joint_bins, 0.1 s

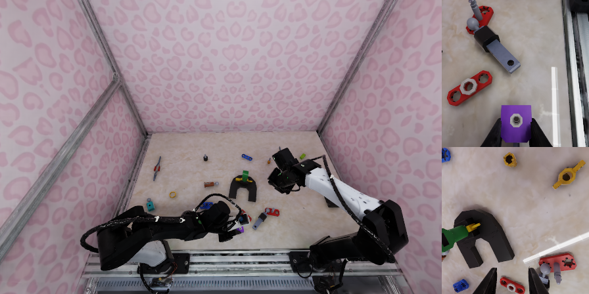R joints 26 81 61 -50 0 64, 283 -166 128, 31 15 -94, -57 -76 -31, 31. L joints -60 78 24 8 15 18, 118 3 43, 10 -70 -70, -99 -11 -3, 27. Camera -133 67 872, 66 0 -75, -1 -100 -1

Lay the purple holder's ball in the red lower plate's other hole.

129 122 123 132 127 115 85 129 130 129 133 127 141 0
